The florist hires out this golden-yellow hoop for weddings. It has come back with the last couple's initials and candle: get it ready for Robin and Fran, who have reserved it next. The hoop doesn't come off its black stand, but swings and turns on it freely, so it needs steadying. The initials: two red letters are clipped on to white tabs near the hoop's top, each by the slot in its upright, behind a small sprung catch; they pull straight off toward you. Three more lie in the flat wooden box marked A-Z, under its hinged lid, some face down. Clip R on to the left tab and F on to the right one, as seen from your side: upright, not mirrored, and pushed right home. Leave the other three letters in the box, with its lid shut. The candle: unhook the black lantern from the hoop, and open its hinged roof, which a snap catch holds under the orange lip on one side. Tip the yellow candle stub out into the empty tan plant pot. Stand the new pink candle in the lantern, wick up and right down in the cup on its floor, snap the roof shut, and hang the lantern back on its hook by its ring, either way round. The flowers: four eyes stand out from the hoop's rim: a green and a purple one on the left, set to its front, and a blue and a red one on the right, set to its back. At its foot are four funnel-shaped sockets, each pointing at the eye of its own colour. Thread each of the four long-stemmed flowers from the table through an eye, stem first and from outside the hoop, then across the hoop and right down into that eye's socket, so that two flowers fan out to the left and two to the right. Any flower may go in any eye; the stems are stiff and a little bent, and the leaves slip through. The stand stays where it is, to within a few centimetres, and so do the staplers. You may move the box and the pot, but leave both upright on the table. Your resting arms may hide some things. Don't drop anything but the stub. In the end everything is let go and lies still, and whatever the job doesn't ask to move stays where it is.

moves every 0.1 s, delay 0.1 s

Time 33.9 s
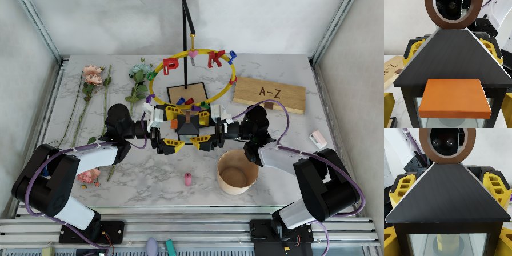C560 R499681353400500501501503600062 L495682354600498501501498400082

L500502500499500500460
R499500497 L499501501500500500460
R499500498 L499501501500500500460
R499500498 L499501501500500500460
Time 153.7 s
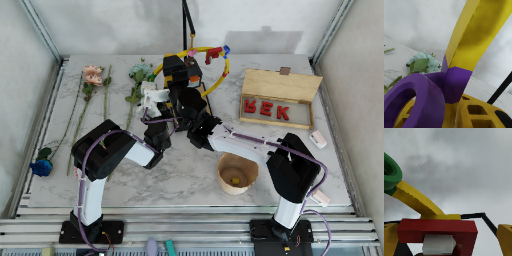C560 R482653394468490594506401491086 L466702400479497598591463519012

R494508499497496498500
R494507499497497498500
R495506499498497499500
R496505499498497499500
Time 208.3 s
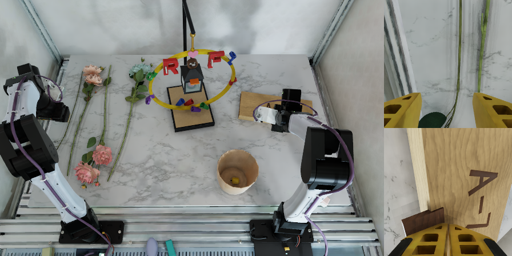C560 R585729395510582556516443581000 L378716383492598517599509492043

R500491496502500500500 L498494500511504501500
R499476496506500499500 L497488499521508502500
R500461496510500499500 L496497488520507501500
R500446498513500499500 L492503486518505500500
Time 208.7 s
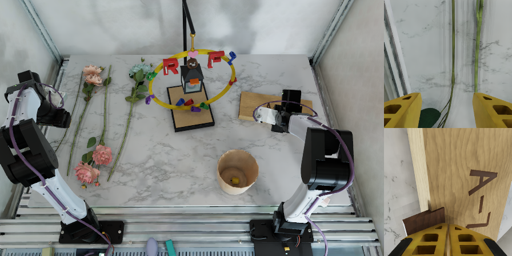C560 R584729394510582557516442580000 L380717377493598521599509491043

R501448503513500499500 L493517499510504499500
R501460505511500499500 L497529512503505496500
R501475503507500499500 L498519521503506497500
R501481503505500500500 L499515519503505498500
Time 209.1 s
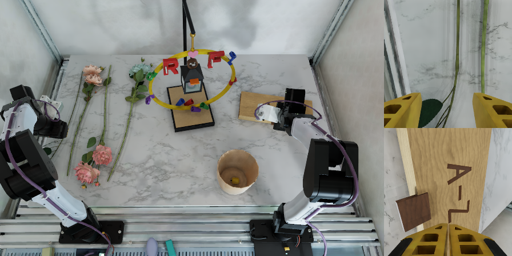C560 R584721394511577562515437576000 L378722372495597526599508491043

R501480503505500500500 L499504516504504499500
R501480503505500499500 L498500516505504500500
R501480503505500499500 L499500514504504499500
R501483503504500499500 L499500514504504499500
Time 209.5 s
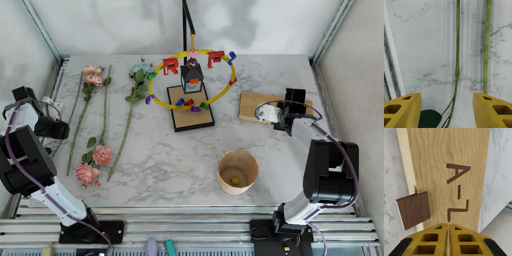C560 R584719393511577563515436575000 L378724373496597525599507490043

R501490503 L499500513504503499500
R501496503 L499500510503502500500
R500497503 L499499506
R500496504 L499499503
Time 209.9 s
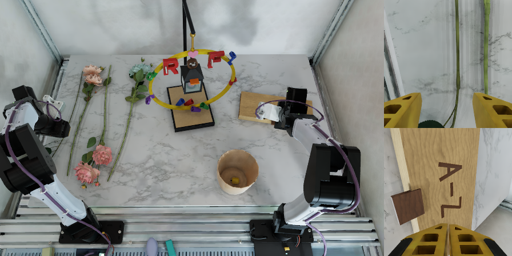C560 R584717393511575565515434574000 L378725375497596528599506488043

R501496504
R501497504
R501499502
hold
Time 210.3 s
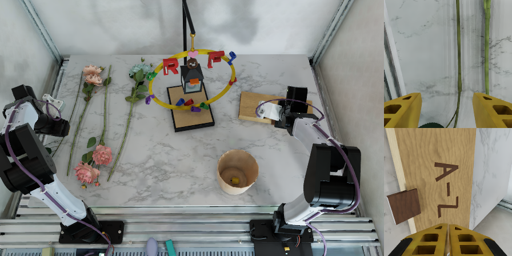C560 R584716394511575565515434573000 L378724376497596529599507488043

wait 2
L502503500499499499495
L503506500498499499495
L503507500
L503507501498498499495
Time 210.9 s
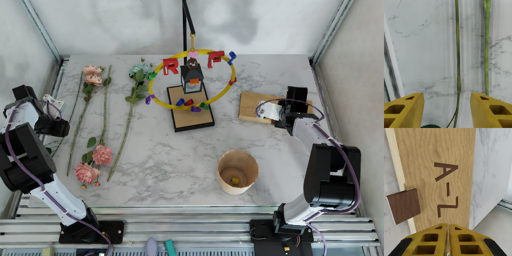C560 R584716394511575565515434573000 L378725376498596528599506487039

L503507501498497499495
L502507501498497499500
L502508502498496499495
L501507502498496499500
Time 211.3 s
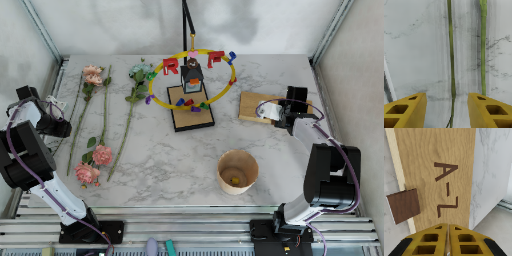C560 R584716394511575565515434573000 L379728376499597526599504487034

L501506502498496499500
L501507501498496499500
L501507501498496499500
L501507500498496499500
